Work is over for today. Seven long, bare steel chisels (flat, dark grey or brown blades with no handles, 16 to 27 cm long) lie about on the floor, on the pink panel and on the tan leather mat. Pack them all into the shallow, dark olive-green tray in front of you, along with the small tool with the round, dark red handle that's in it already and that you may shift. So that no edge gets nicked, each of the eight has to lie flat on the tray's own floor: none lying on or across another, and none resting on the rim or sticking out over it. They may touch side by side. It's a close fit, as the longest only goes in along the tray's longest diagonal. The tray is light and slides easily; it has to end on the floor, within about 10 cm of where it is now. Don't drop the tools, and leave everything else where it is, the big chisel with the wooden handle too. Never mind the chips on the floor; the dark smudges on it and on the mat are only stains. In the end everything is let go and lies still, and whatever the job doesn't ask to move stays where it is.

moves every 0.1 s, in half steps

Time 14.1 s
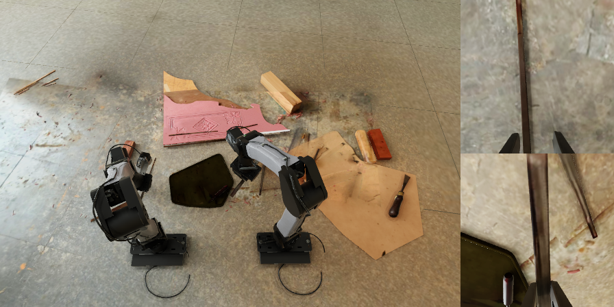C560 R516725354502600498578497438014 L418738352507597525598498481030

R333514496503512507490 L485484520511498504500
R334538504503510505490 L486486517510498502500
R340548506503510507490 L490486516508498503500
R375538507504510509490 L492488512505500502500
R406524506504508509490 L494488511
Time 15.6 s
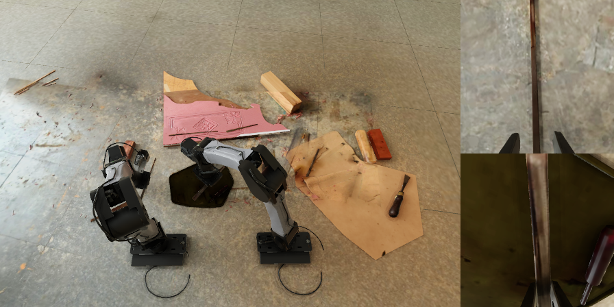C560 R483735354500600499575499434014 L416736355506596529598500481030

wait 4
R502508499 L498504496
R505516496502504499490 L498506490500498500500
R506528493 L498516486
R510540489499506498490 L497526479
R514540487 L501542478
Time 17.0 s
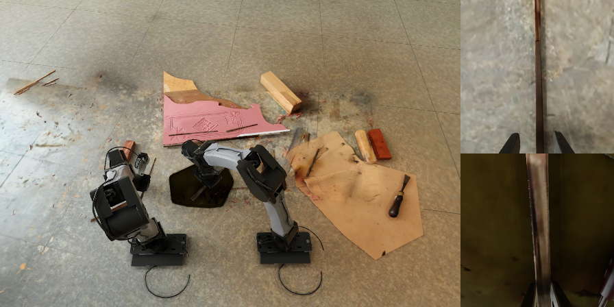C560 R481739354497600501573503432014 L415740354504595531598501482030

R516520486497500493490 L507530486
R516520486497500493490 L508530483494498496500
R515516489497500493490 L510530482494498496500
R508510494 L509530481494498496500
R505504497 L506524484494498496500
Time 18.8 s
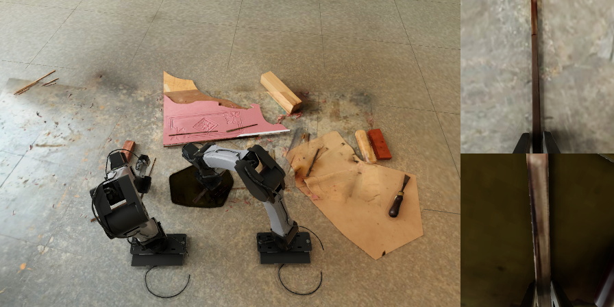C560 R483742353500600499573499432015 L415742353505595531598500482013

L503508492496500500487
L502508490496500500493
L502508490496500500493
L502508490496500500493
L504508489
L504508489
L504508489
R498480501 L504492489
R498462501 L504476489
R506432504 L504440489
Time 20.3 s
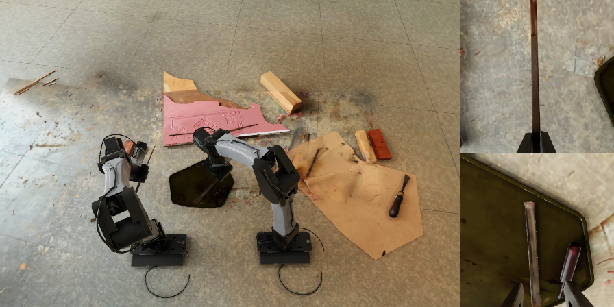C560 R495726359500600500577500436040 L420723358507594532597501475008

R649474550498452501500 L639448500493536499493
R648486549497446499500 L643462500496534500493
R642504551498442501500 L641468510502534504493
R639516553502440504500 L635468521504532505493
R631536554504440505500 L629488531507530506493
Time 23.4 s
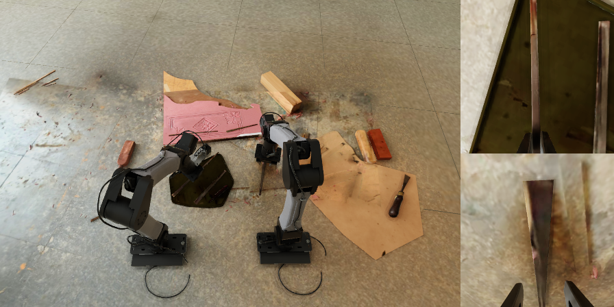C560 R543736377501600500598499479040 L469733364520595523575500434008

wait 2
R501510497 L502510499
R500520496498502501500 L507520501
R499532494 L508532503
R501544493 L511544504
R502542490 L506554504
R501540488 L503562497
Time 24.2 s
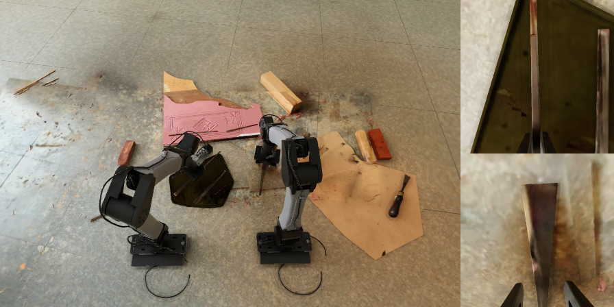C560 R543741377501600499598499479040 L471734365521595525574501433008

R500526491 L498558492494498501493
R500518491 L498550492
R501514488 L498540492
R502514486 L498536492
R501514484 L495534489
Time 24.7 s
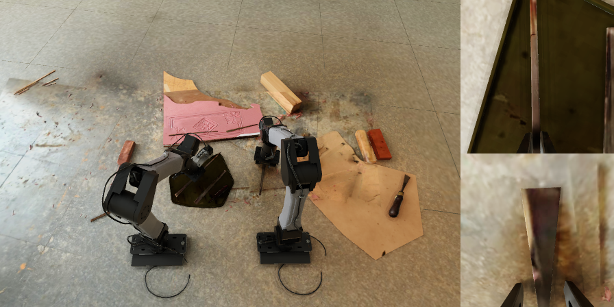C560 R543742377501600500598500479040 L471737366522594525574501433008

R500510487 L496536486495498503493
R500508491 L496536486493498503493
R500508491 L495536485492498502493
R500508491 L497528488494500501493
R500506491 L497514495
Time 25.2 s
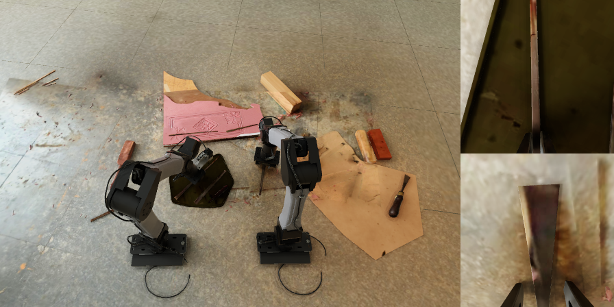C560 R543743377501600500598499479040 L470741364520595523574500433008

R500506491
R500508491
R500508491 L497504499
R500508491 L497502497
R500508491 L499502498
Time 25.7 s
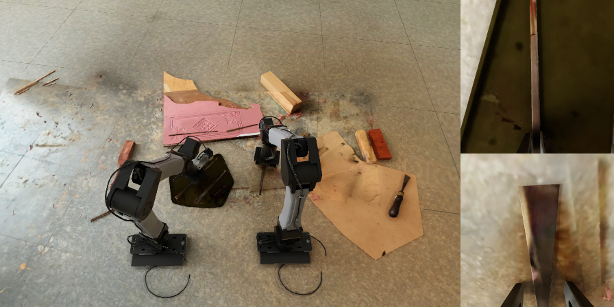C560 R543743377501600500598499479040 L471741365521595523574500433008

R502506490
R502508490
R500508491498502501460 L499500498498500501514
R500508491498502501460 L498500496498500501506
R497508488498500501483
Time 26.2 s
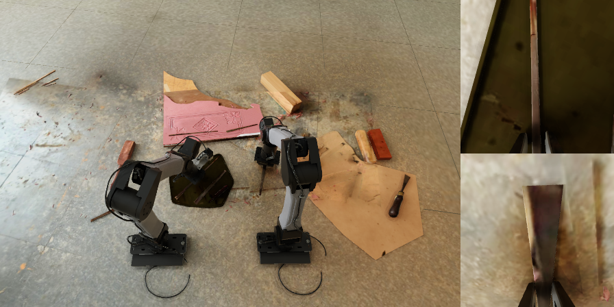C560 R543743377501600500598499478017 L471741365521595523574500433018

R498508490498500501484
R497508488496500502484
R497508488
R497508488
R498508490
R498506490
R498492490 L500480500
R498478490 L500462500
R495444489 L502428504
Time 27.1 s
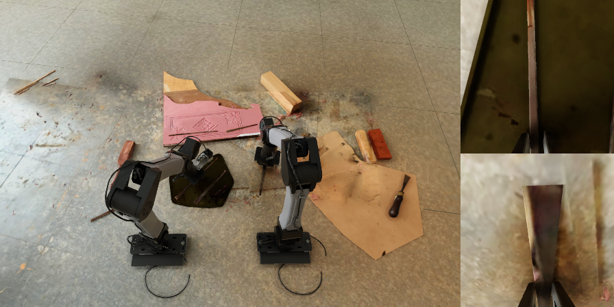C560 R543743377501600500598499478017 L470741363520596520575499433014

R493410490 L503396512
R464384484498508501490 L501380535508508498500
R436366485504512500490 L495384546506514499500
R393390472504520500490 L483422574499532503516
R366420458502528499490 L473456594494546505516
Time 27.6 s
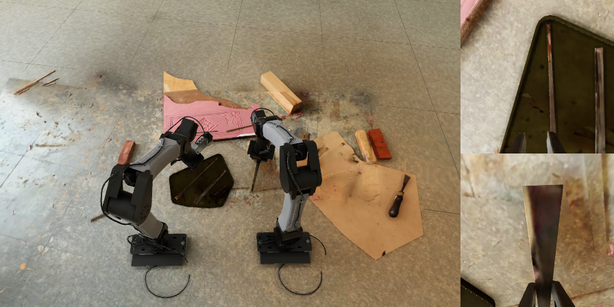C560 R532729376500600500596500473017 L469722374520595523570503429025

R354450451497538499490 L469492615487560506510
R354462455500544500490 L473502623489568505500
R353484464500548500490 L476506625491574504500
R353510464499550498490 L478512625493578503500
R362534462497548497490 L479524613492576502500
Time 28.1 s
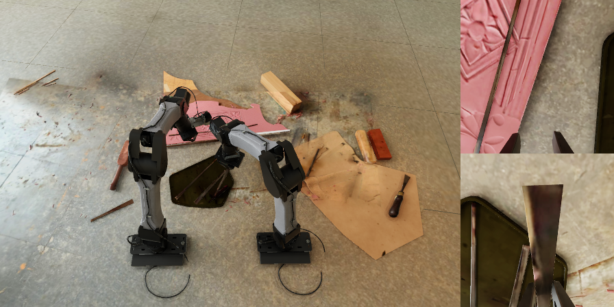C560 R501729367500600499590499456017 L462725406519597513541504409030

R364542468499546498490 L477536599490572502500
R394530485504540500490 L483532559487558501500
R419516500508532503490 L490524527487544500500
R453496508508522503490 L497510488486528498500
R473486513506514504490 L499500478488518497500
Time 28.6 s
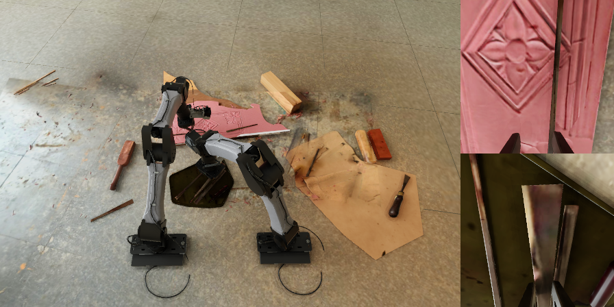C560 R485737361502600497581497441017 L460731422518598507515504401030

R484484512506508504490 L500498476489510496500
R486484509505502502490 L500496487493506494500
R486484509 L500500491493504494500
R488484508 L501500493496504495500
R490486507 L501502493496502495500
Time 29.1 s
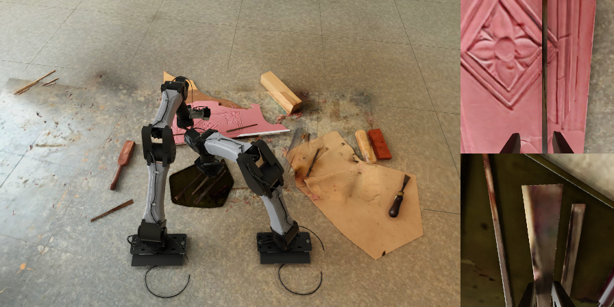C560 R484736363500600499578499438017 L459730420518598503511501401030

R496492500 L502504490496500495500
R501498497 L503504492
R505500496 L502504495
R507500497 L501502497
R508500498
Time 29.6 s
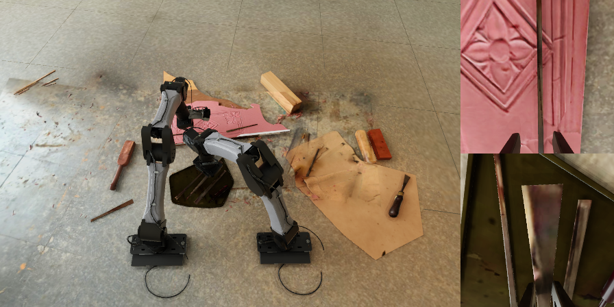C560 R482735363499600500579501438017 L460730419520598501510499401030

R506500499
R504500500
hold
hold
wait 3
R497502493 L497512497
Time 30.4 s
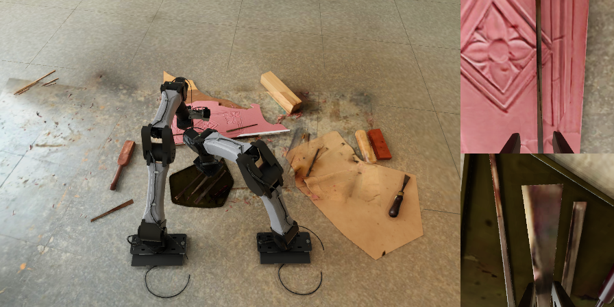C560 R483735363501600500579499438017 L460730419520598501510499401030

R491506486 L495522494
R488514479 L493528499
R485522476500502500490 L494512516513498500500
R500500500500500500490 L500500500500500500500
R500500500
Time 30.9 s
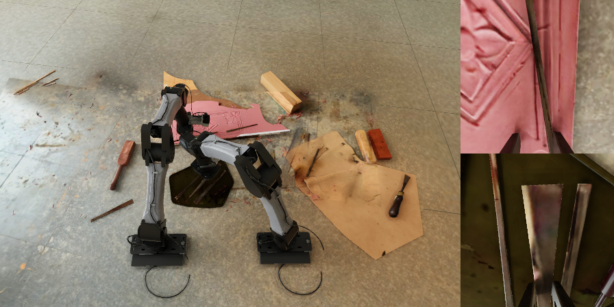C560 R481735360501600499580499439017 L459736414520598495511493401030

R502498504
hold
R502498504
R502498504
R500508500
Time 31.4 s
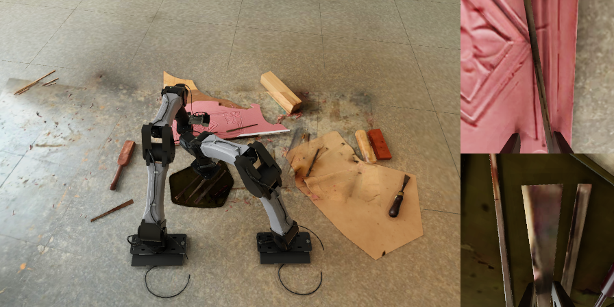C560 R481735360501600499580499439017 L459736414520598494511491401030

R500518496501504502490
R500528496
R501538497
R499538498
R496536502
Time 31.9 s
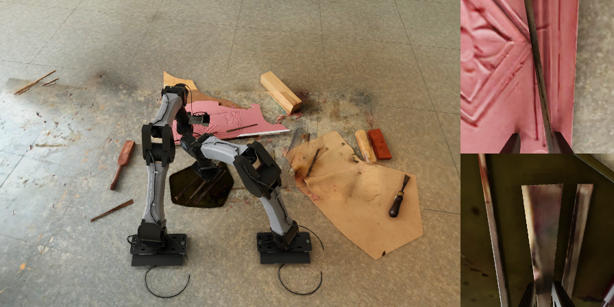C560 R481738360501600499579498439017 L459736414520598494511491401030

R498528501
R498522501
R500518500
R500516500
R501516497
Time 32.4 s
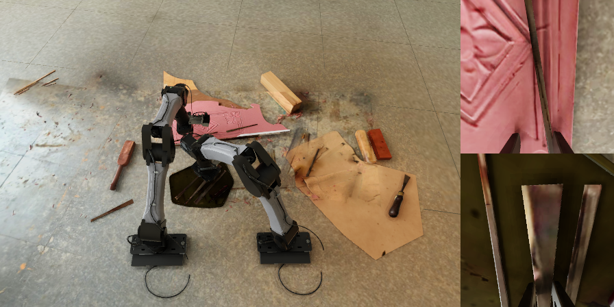C560 R481739360501600500579499439017 L459736414520598494511491401030

R501516497
R501512497
R498506501
R498506501
R498504501
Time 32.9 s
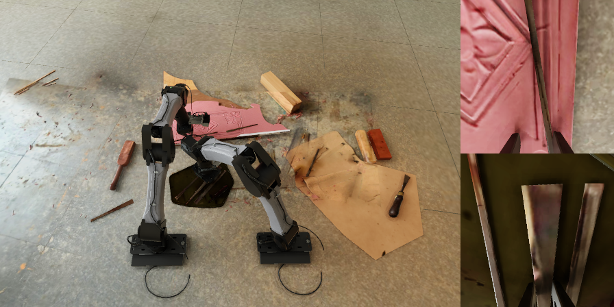C560 R481741360500600499579499438017 L459736414520598494511491401030

hold
hold
hold
L499504503
L499508503
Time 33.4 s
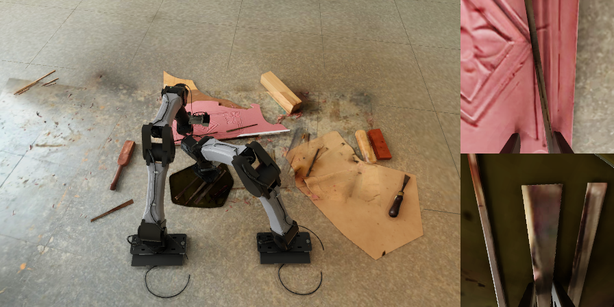C560 R481741360500600500578500438017 L459736414520598494511491401030

L499508503
L499508503
L499508503
L499506503
L499506503
L499506503
L499506503
L498506501
L498506501
L498506501
L499506498
L499506498
L499506498
R503490503 L498492496500498500500
R503480503 L498478496503496501500
R509476509 L499474494505488502500
R512472512 L500470491510482502500
R513474514 L498470492512476501500
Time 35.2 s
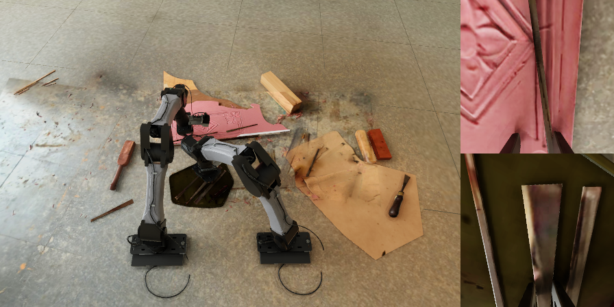C560 R482741360501600500578499437017 L459736414521598498515495401030

R512474516 L498468490512474501500
R504474514 L499468494508478503500
R497474508 L499468494505484502500
R494474505499498507490 L500468496503490501500
R493476503499498507490 L502468495503494501500
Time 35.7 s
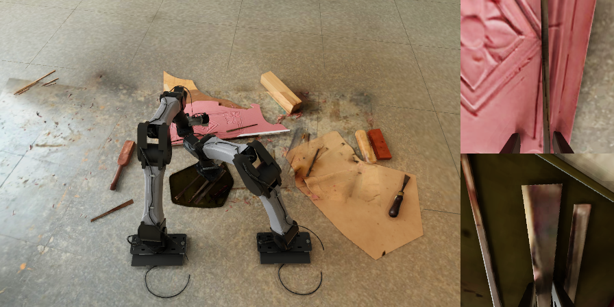C560 R484741361503600500578498437017 L458737414520598503523498403030

R493476503499498507490 L502468495
R493476503499498507490 L502468495
R493476503499500507490 L500468496
R492478502499500507490 L500468496
R493484499 L503470497
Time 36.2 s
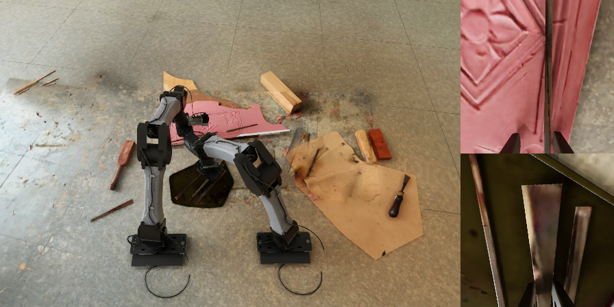C560 R484740362502600500578498438017 L458735414518598504525499403030

R495486498 L505474496
R496486500 L505484496
R496486502 L505496496
R496488502 L504500498
R498494501 L504500500
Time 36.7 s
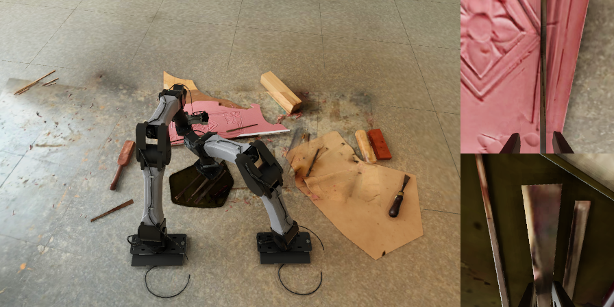C560 R483738362500600499578500438017 L458733413518598504525499403030

L505500502
L505500502
L503500503
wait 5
R501508502499498498490 L504506505
R501514502 L507514506504500498500
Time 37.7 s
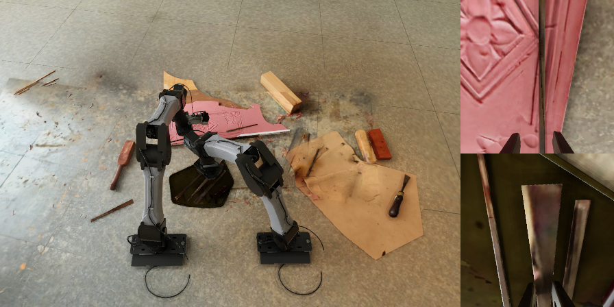C560 R483738362499600499578500438017 L458733413519598504525499403030

R502520504 L507520506
R502524504 L510526507
R502528504 L506528504
R502530504 L505530502
R502530504 L501530497500498500500
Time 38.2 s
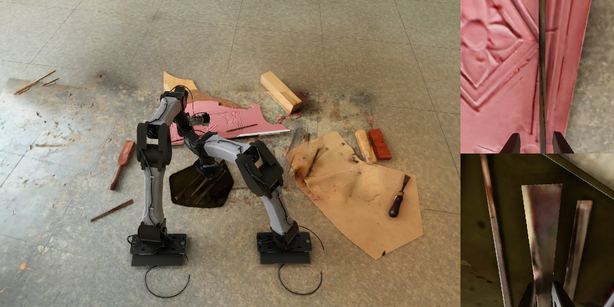C560 R483738362499600500578501438017 L459735413519598505524500403030

R503530503 L500528496497498499500
R504530500 L502518499
R504530500 L500516500
R504530500 L500516500
R506528499 L500516500
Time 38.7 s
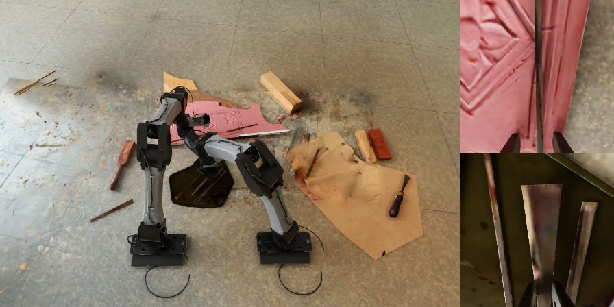C560 R482738363498600501579502438017 L459736412519598504524499403030

R505526497 L500516500
R505520497 L500516500
R504510498 L500516500
L500514500
L500512500
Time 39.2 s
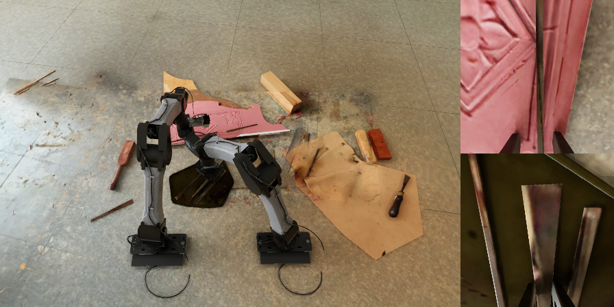C560 R483741362500600499579500438017 L459737412520598504525499403030

L500510500
L499512498
L499512498
L500512496
L498510496
L498510496
L498510496
L498510496
L498510496
R499500498500498500514 L498508496498500501470
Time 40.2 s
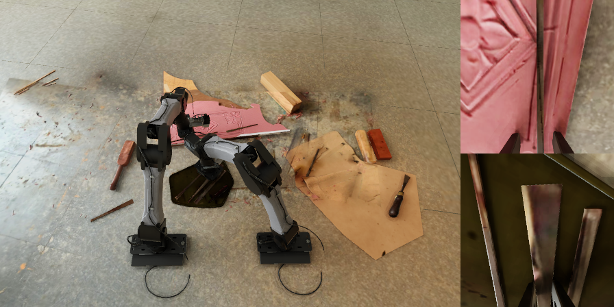C560 R483741362500600499579500439018 L459737412520598505525499403021

R500500500500498500506 L498506496498500501470
L497506499499500503488
R496496502 L497506497497500503495
R496476502 L497492497499500503495
R496458502 L497476497499500503495
R506426504 L497440497
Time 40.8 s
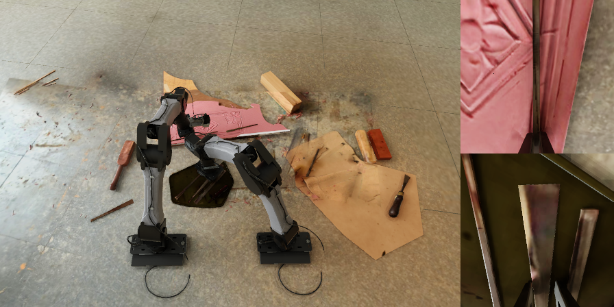C560 R484741362501600499579499439023 L460736412520598505525500403006

R513396505 L498406496
R557384509503498501512 L504390474499492503495
R595378511503496503512 L507394444497484503495
R640402513503494503507 L515422385495468503495
R666436507500492500500 L523430355499456503495
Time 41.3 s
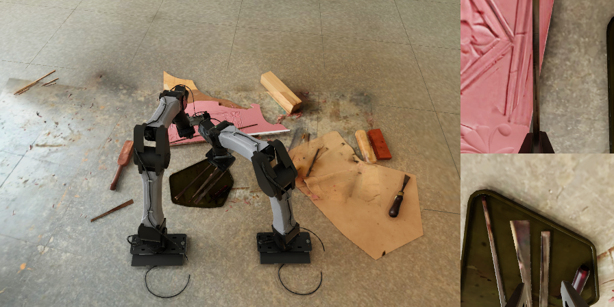C560 R499727367499600500578501437034 L461727401520598501534494406006

R674466501497488497500 L529438348508444503495
R669474504499484498500 L531442371518438505495
R663472509503480501500 L528470384520432506495
R658468513505478502500 L525494387520430504495
R656470518506478504500 L520524405518434505495
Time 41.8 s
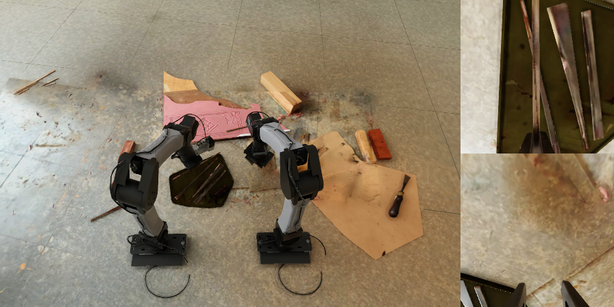C560 R535727370500600496578497437034 L469726364516599504562493422006

R656472518508476503500 L517540426520440504495
R657474516507476501500 L511534475521454503495
R655474517507474501500 L505520511522466501495
R653488522507474501500 L503494540524478500495
R655502530507474501500 L500480544522486501495
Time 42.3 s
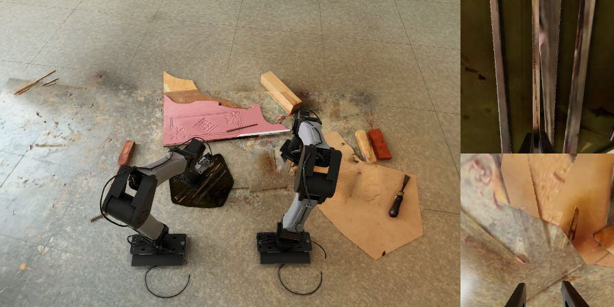C560 R570727372499600497580499441034 L471736353513599507578494437006

R649530533504476500500 L499476536519492502495
R644548535506476499500 L497476528517496503495
R610540538510478498500 L496476526515498504495
R580524540514480496500 L496476524513498505495
R544500539514484496500 L497478521512498503495
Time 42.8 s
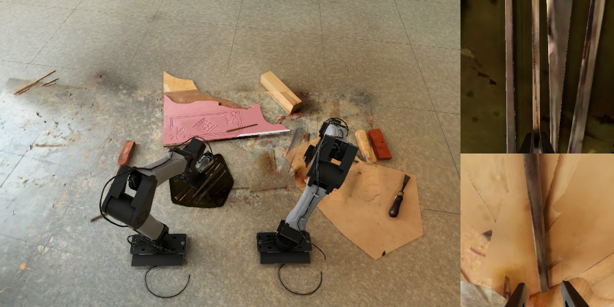C560 R593737373497600494584499445034 L470736354512599511579497439006

R523486536513488494500 L499480518510500502495
R511482533511492495500 L502482514509500500495
R508482527509496496500 L503488512
R507482525509498496500 L504490509
R507482525509498496500 L503494507
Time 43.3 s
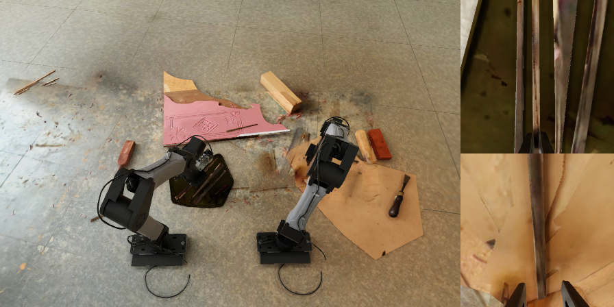C560 R595737375498600497586500449034 L470733356511598516579501439006

R505486520507498497500 L503498503
R502490514
R501494506
R500496504
hold
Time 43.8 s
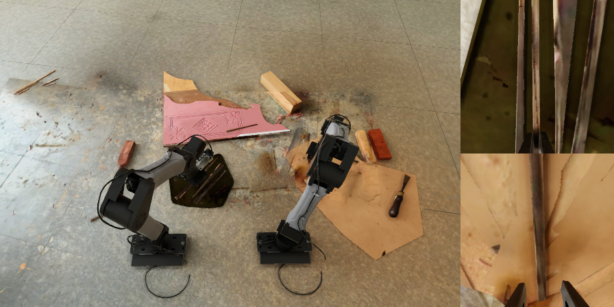C560 R596736377499600499586500450034 L470733357511598516579501439006

hold
R499508503 L503512503
R501518506 L507524506
R501532506501498502500 L507538506
R497544503 L506554504
R497548497 L500560496492500502495
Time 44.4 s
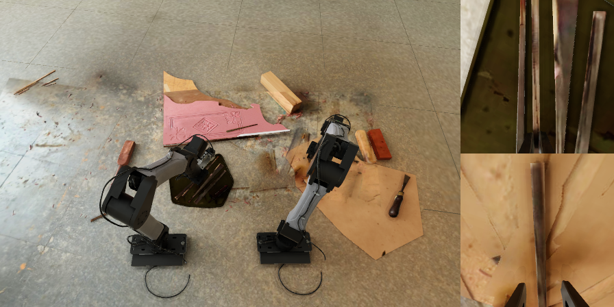C560 R597738379501600501587500450034 L472735360513597519579501439006

R494544492 L495558489490498502495
R491534486 L493544485490500502495
R491528484495498503500 L491534484493500503495
R491524484495498503500 L490530483493500503495
R490524483493500503500 L489530481491500504495
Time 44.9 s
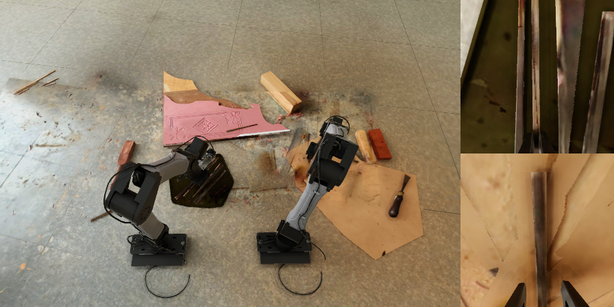C560 R598740380501600503587500451034 L473738361513597520579501439006

R489524481493500503500 L488530479491500504495
R489522481493500503500 L488528479490500502495
R491520484493500503500 L491526480490500502495
R494512492 L493516490493500503495
R496506495 L498508496
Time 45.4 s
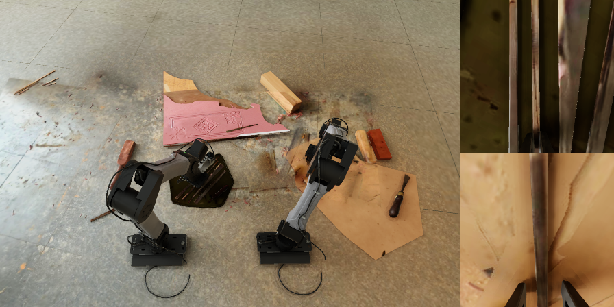C560 R597742378500600500587500451035 L472741358512598516579501439006

R496506495 L497502499
R496506495
R496506495
R496506495
R496506495
R496506495
R496506495
R496506495
R496506495
R496506495498500501466 L500500500500500500514
R496506495498500501466 L500500500500500500506
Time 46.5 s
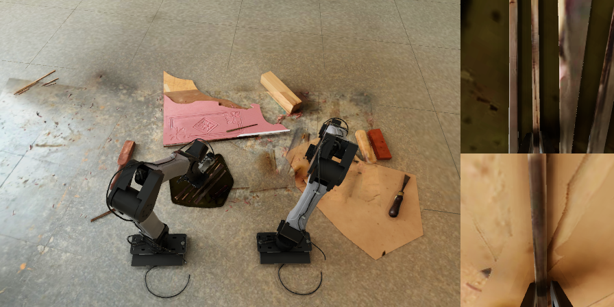C560 R597742378501600500587499451013 L472741358511598516579501439011

R494506496499500503486 L501498502
R494506496499500503491 L501498502
R494506496499500503491
R494506496499500503491
R494506496
R494506496
R494506496
R496500500 L503478501
R497492503 L501460502
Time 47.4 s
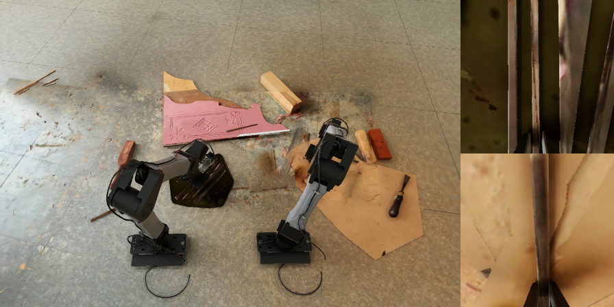C560 R597742378501600500587499451010 L471741358511598515579500439012

R506490517 L501428502
R514488531 L499402503
R523486549 L477392493504504498500
R529486559 L451398479500508500500
R531480558 L403432457492514506527
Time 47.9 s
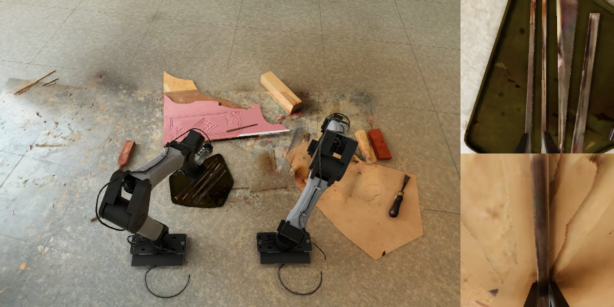C560 R601742385500600499587499451010 L468726359511598518579502439018

R530476555 L377458442488520508527
R523454540 L364478453485528507516
R515434528 L365492465485536505500
R499426512 L360502468485542505500
R484430499 L358500473486546504500
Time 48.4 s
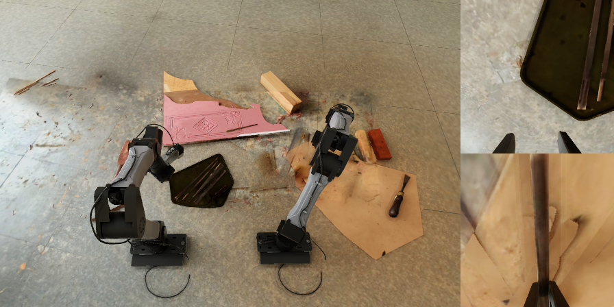C560 R605738393501600500587499451010 L437722355505599510575503434039

R439426482496504502491 L352498465488548503500
R401408477498508501491 L349496455490550502500
R363396471504512498491 L355516430490550502500
R344386466507516497491 L361536414491550504500
R338404464509520496491 L384558406490550507500
